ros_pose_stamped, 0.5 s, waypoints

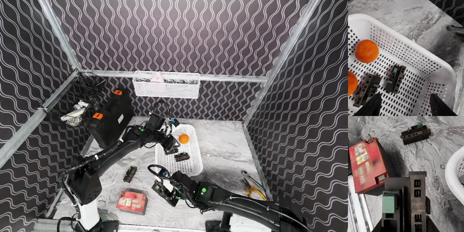R 138 -7 143, 24 67 -70, 84 -51 -20, 42. L 359 -65 216, 21 -70 -69, -82 -51 26, 59. Camera -74 -43 884, 68 -2 -73, -1 -100 1
right_pose: {position: {x: 0.1378, y: -0.0066, z: 0.1434}, orientation: {x: -0.821, y: -0.421, z: -0.282, w: 0.264}}
right_gripper: {position: 0.0418}
left_pose: {position: {x: 0.3590, y: -0.0648, z: 0.2161}, orientation: {x: 0.825, y: -0.404, z: 0.270, w: 0.290}}
left_gripper: {position: 0.0591}

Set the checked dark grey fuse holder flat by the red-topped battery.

right_pose: {position: {x: 0.1246, y: -0.0230, z: 0.0339}, orientation: {x: -0.805, y: -0.538, z: -0.207, w: 0.142}}
right_gripper: {position: 0.0000}
left_pose: {position: {x: 0.3677, y: -0.0780, z: 0.1250}, orientation: {x: 0.799, y: -0.579, z: 0.135, w: 0.089}}
left_gripper: {position: 0.0576}
